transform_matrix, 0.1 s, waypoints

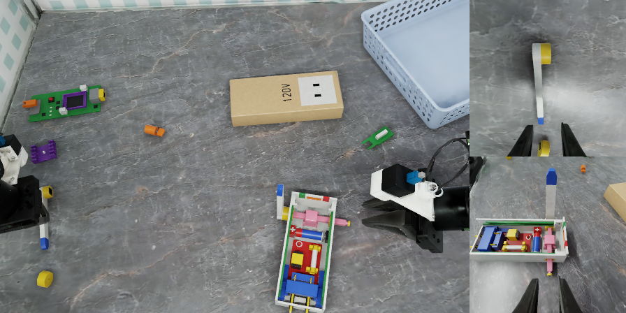R 239 -128 81, 12 83 -54, 99 -13 1, 21. L 226 404 63, 9 -3 -100, 26 -97 5, 29. Camera -1 5 713, 47 11 -88, 6 -99 -9
right matrix: 0.058 0.991 0.117 0.239 0.538 -0.130 0.833 -0.128 0.841 0.015 -0.540 0.081; gripper: 0.021
left matrix: 0.962 0.257 0.088 0.226 0.261 -0.965 -0.027 0.404 0.078 0.049 -0.996 0.063; gripper: 0.029

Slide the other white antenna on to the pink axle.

right matrix: 0.051 0.992 0.114 0.239 0.541 -0.124 0.832 -0.128 0.839 0.019 -0.543 0.081; gripper: 0.022
left matrix: 0.959 0.280 0.044 0.213 0.280 -0.960 0.002 0.409 0.043 0.010 -0.999 0.055; gripper: 0.028
